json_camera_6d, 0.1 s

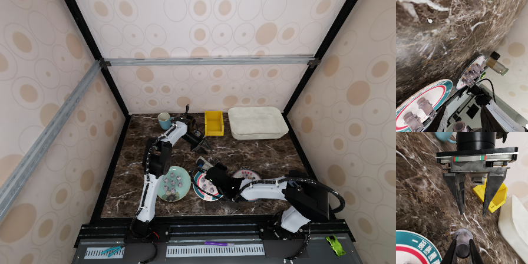R 64 153 842, -24 -46 86, 62 -75 -23, 14. L 58 105 910, 77 58 27, 64 -65 -42, 37. Camera 877, 0 -62 -78
{"right": {"position": [0.064, 0.153, 0.842], "rotation": [-0.746, -0.480, -0.462, 0.622, -0.750, -0.225], "gripper": 0.014}, "left": {"position": [0.058, 0.105, 0.910], "rotation": [0.066, -0.495, 0.867, 0.638, -0.647, -0.418], "gripper": 0.037}}

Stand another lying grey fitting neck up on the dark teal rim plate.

{"right": {"position": [0.080, 0.202, 0.817], "rotation": [-0.660, -0.609, -0.441, 0.618, -0.773, 0.142], "gripper": 0.009}, "left": {"position": [0.026, 0.052, 0.955], "rotation": [0.034, -0.809, 0.588, 0.764, -0.358, -0.536], "gripper": 0.038}}
